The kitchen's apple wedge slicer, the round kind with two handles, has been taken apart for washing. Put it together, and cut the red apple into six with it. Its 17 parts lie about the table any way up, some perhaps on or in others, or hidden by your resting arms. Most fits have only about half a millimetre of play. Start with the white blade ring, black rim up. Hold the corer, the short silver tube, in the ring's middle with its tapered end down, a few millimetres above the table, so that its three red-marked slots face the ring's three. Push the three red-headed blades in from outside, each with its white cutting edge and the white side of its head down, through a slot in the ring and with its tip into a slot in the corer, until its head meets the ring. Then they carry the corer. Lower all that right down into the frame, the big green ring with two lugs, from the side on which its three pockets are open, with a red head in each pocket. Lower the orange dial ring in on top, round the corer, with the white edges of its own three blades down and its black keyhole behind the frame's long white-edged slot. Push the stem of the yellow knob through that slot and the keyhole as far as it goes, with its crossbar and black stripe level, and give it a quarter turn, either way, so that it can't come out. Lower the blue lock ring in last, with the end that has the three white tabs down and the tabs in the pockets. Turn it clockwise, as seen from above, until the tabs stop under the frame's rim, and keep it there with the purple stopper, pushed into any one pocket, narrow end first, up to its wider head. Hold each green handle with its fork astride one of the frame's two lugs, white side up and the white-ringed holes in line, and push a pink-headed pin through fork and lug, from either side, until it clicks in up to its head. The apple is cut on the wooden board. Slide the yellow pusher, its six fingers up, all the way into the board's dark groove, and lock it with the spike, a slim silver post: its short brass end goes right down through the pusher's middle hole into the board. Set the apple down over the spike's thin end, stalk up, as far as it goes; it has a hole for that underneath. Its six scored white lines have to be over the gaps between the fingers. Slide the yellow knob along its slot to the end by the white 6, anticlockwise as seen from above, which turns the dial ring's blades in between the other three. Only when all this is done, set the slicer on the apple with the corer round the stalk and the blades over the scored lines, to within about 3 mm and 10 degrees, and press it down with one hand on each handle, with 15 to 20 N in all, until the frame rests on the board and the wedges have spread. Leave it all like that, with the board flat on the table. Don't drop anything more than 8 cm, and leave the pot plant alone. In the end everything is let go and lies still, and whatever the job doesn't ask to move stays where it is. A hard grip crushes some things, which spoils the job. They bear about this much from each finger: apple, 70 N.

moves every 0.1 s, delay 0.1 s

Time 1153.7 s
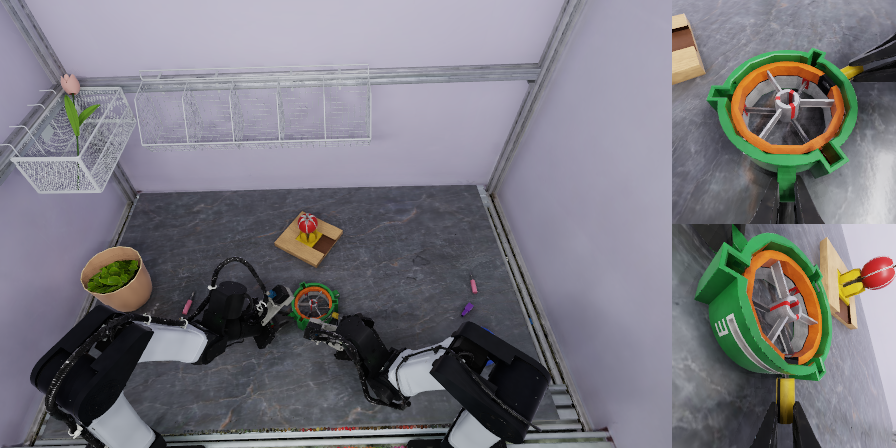C551 R500715351468555578532429563012 L470717353571557541550500414012

hold
hold
R499500500500502501490
R499501500500503501490
R498500501499505502490
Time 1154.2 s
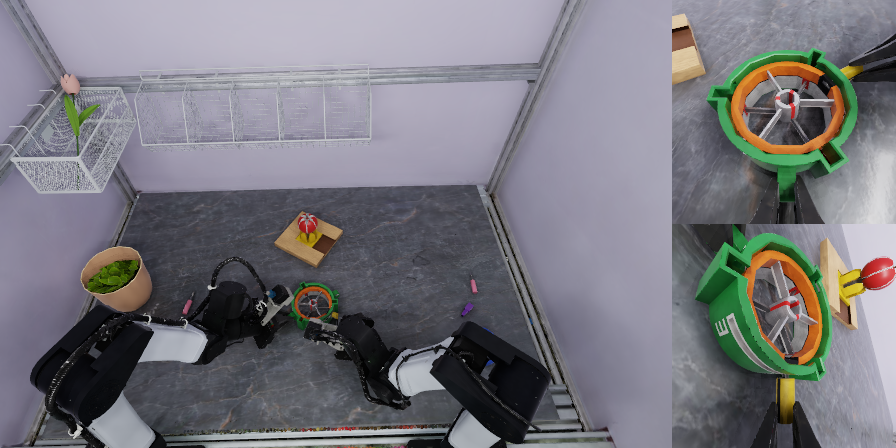C551 R500715352468555577532429563012 L470717353571557541550500414012

R498500501499505502490
R497500502500505501490
R495500502500505501490 L501500499
R496499502500504500490 L502500499
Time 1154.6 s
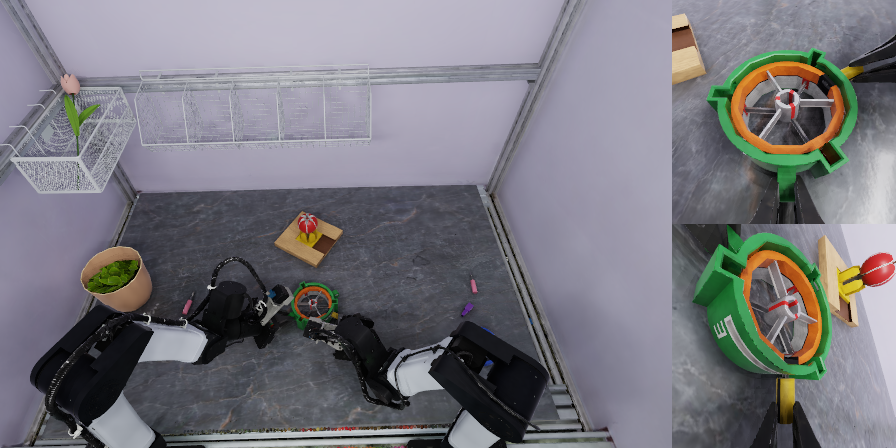C551 R500715352469555578535430563012 L470717353571557541550500414012

R497499502 L502500498
R498500501 L502500498
R498500501 L502500498
R498499501
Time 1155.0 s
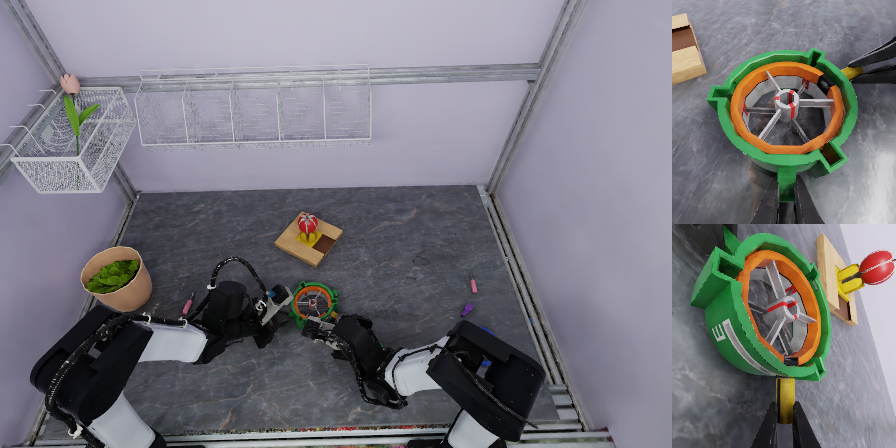C551 R500715352470555578536430562012 L470717354571557541550500414012

R498499501
R498499501
R498500501
hold
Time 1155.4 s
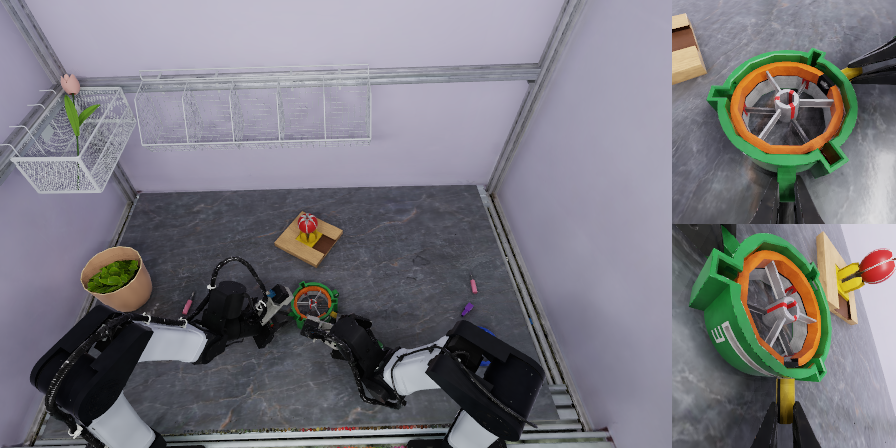C551 R499715352472555579536430562012 L470717354571557541550500414012

hold
hold
hold
R498506495490498504490
R497512490480497508490
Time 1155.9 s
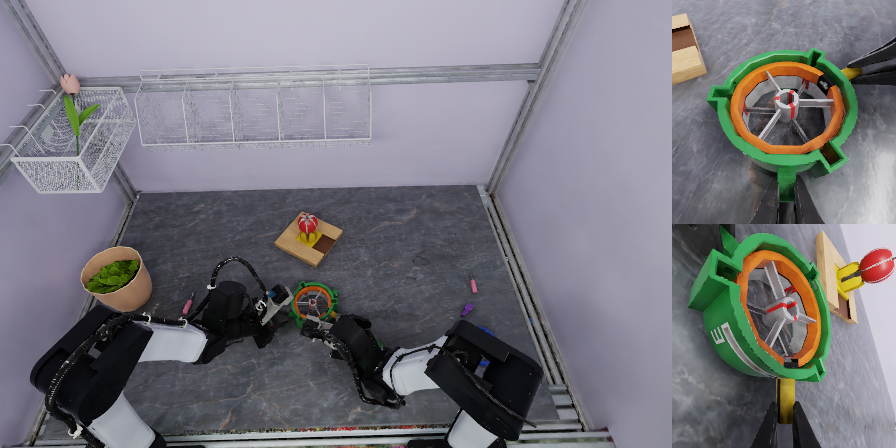C551 R499715352472555579537430562012 L470717354571557541550500414012

R497510489475496511490
R497509488473495513490
R497508487473495513490
R496507487474495514490
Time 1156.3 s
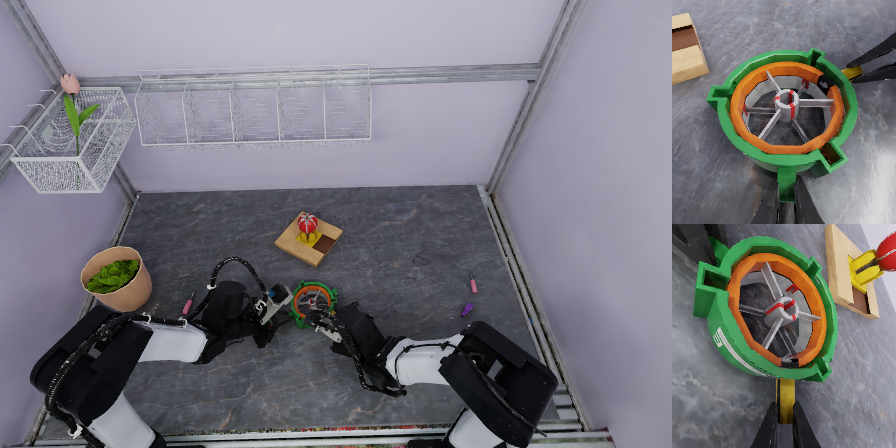C551 R499715352466564569544446572012 L470717354571557542551500414012

R496506487474495514490
R495505487475495514490
R495504487475495514490
R495503487475496514490
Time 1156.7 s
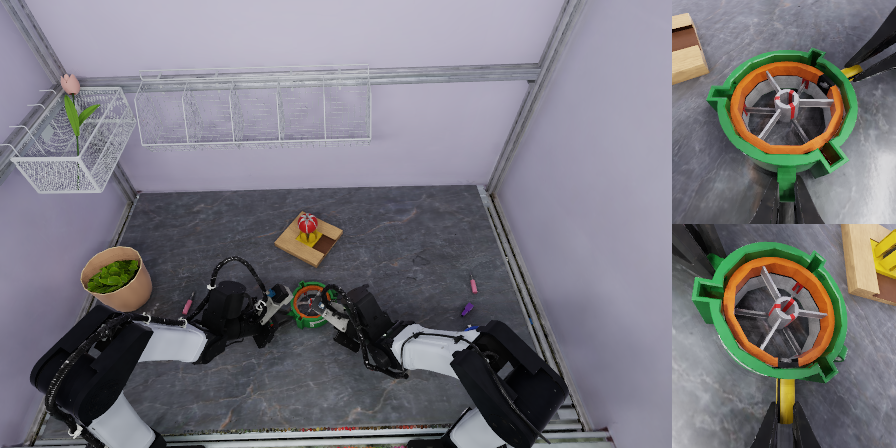C551 R499715352457573554549469581012 L470717354571557542551500414012

R495503487475496515490
R495502487476496515490
R495501487476496515490
R495500487476496515490
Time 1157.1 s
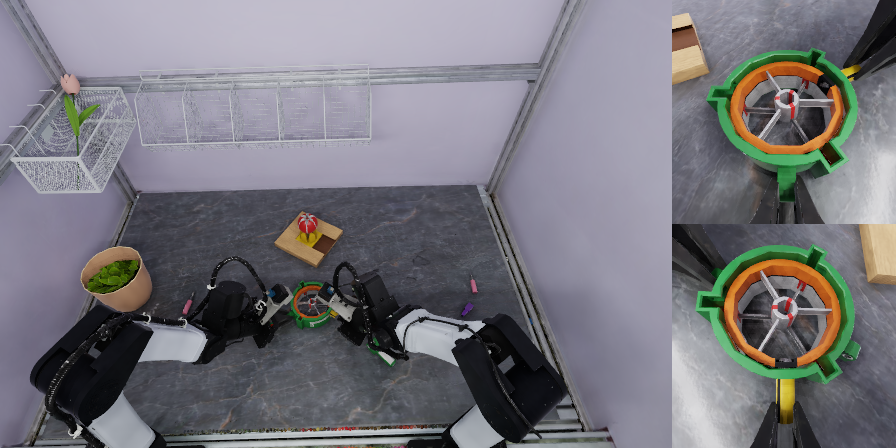C551 R499715352448576538552493585012 L470717354571557542551500414012

R495499487476496515490
R495499488477496515490
R496498488477496516490
R496498488477496516490
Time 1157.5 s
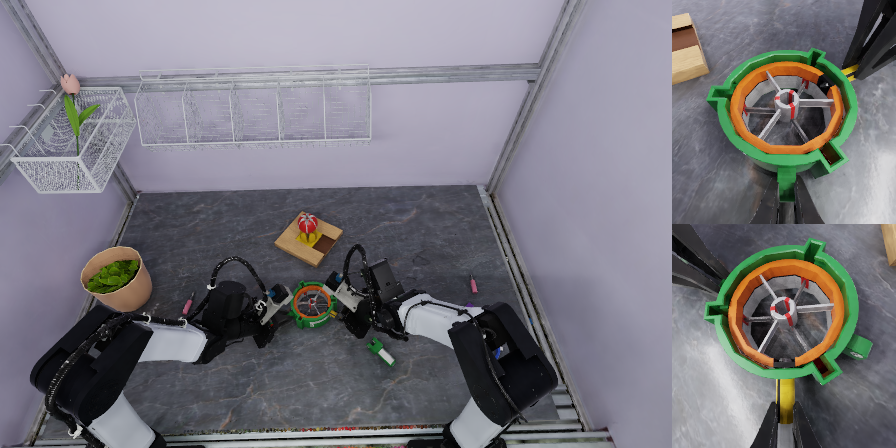C551 R499715352438575522551518584012 L470717354571557542551500414012

R496497488477496516490
R496496489477497516490
R496496489477497515490
R497496489477497515490
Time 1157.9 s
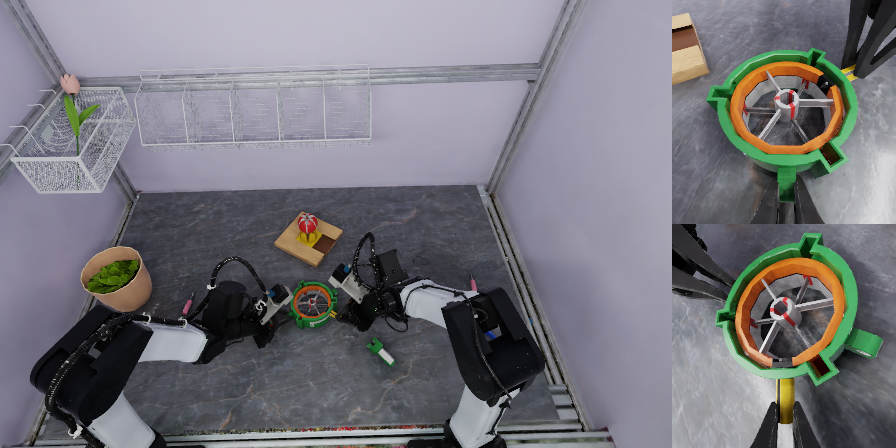C551 R499715352428569506547541578012 L470717354571557542551500414012

R497495490478497516490
R497495490478498516490
R498497494481499514490
R499499498484499511490
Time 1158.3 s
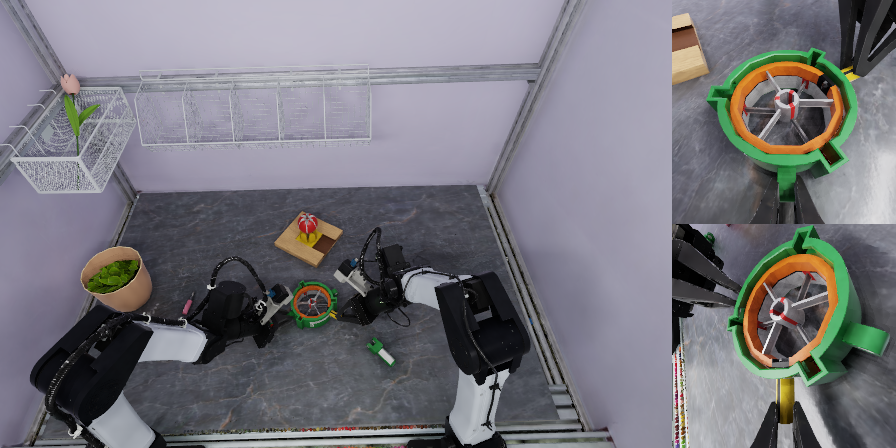C551 R499715352420560493541562567012 L470717354571557542551500414012

R499499498489499508490
R499499498495499505490
R499500499499499503490
R499500499
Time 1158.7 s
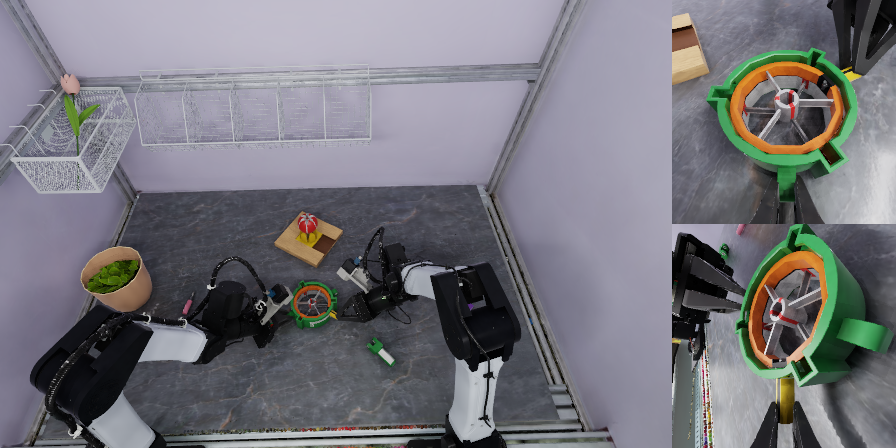C551 R499714352416553487537573558012 L470717354571557542551500414012

hold
R500500498
R501500497
R502500497
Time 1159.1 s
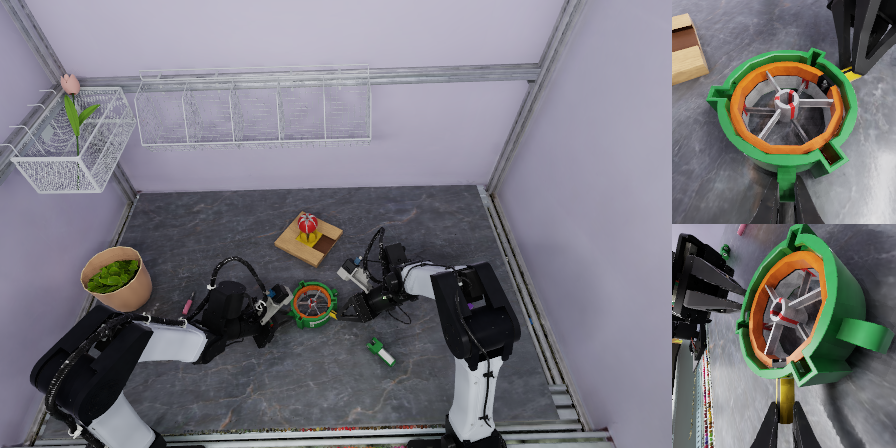C551 R499715352416553486536573558012 L470717354571557542551500414012

R503500497
R503500497500499501514
R502499497
R502499498
